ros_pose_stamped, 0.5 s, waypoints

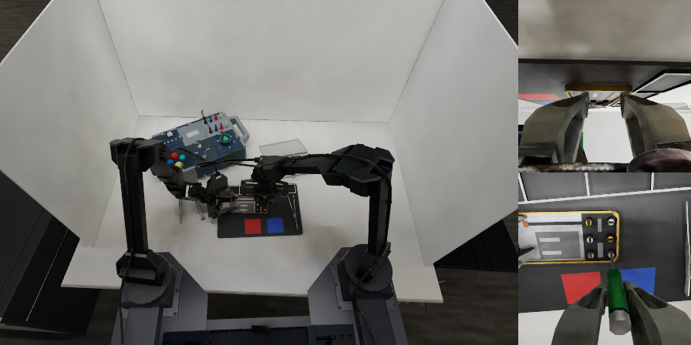R 260 -34 86, -1 -2 -100, -11 -99 2, 13. L 301 72 18, 8 -78 -62, 100 8 2, 34. Camera -193 10 961, 55 -3 -84, -5 -100 0
right_pose: {position: {x: 0.2601, y: -0.0337, z: 0.0860}, orientation: {x: 0.998, y: -0.056, z: -0.006, w: 0.011}}
right_gripper: {position: 0.0128}
left_pose: {position: {x: 0.3007, y: 0.0721, z: 0.0182}, orientation: {x: 0.612, y: 0.659, z: -0.289, w: 0.327}}
left_gripper: {position: 0.0336}

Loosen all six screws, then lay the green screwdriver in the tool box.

right_pose: {position: {x: 0.2650, y: -0.0307, z: 0.0991}, orientation: {x: 0.993, y: -0.114, z: 0.000, w: 0.005}}
right_gripper: {position: 0.0000}
left_pose: {position: {x: 0.2978, y: 0.0768, z: 0.0104}, orientation: {x: 0.617, y: 0.662, z: -0.284, w: 0.317}}
left_gripper: {position: 0.0341}
